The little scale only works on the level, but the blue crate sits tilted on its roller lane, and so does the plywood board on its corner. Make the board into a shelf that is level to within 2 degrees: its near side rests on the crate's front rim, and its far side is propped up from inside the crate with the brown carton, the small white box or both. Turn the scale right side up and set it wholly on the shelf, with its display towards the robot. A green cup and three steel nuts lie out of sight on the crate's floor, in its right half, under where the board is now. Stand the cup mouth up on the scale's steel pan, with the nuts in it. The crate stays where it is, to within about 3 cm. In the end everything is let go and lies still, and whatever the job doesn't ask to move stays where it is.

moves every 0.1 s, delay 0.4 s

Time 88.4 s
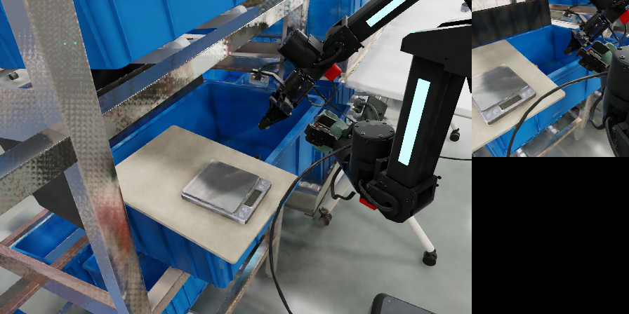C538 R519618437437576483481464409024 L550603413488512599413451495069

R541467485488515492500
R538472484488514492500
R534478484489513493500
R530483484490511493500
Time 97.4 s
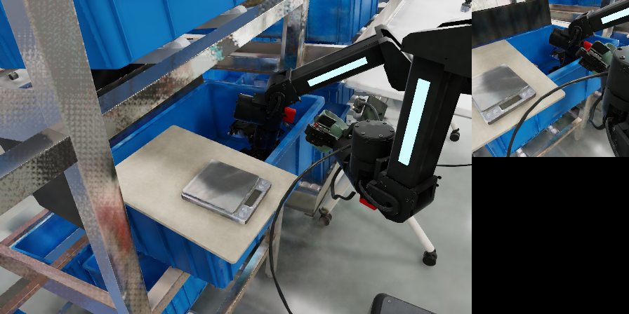C538 R516661446484598511434498425039 L550603413488512599413451495069

R501501499499499500488
R501501499500499500494
R501501499500500499494
R501491499500500499494
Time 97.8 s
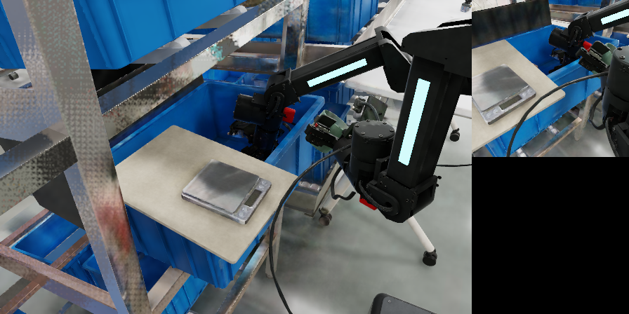C538 R516661447484598512434498425027 L550603413488512599413451495069

R502480499500500500504
R502468499
R497459501
R494458501
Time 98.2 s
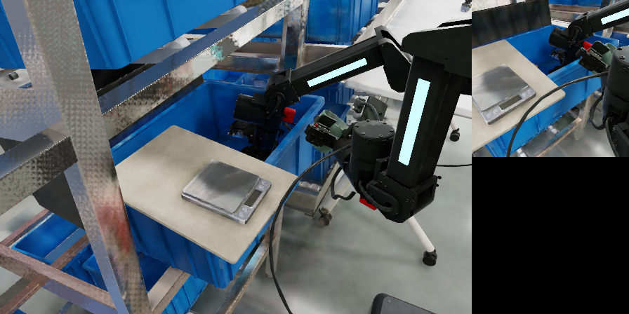C538 R517661446485598511434498425026 L550603413488512599413451495069

R496463501
R498477501
R499488501
R498493502
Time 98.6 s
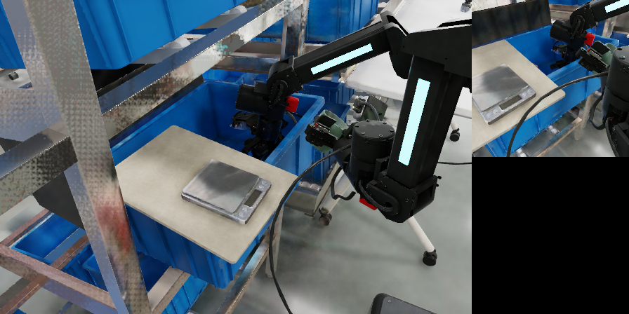C538 R517650446485598510434498425026 L550603413488512599413451495069

R496492502
R495491502
R495492502
R496494502
